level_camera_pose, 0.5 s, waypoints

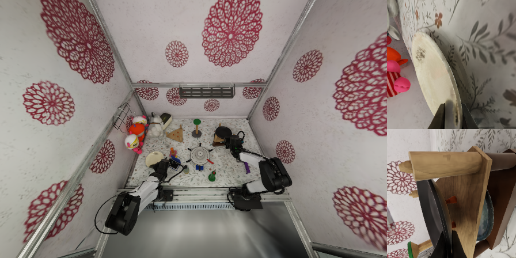R 274 774 537, -11 49 87, 8 87 -48, 6. L -300 872 338, -49 62 61, 38 79 -49, 18. Camera 897, 0 77 64, 100 1 0
R569693384489549587508587452006 L425718335451562561538579451018

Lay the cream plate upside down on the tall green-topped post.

R568693384488548587507588453000 L425718335451561562538579452000
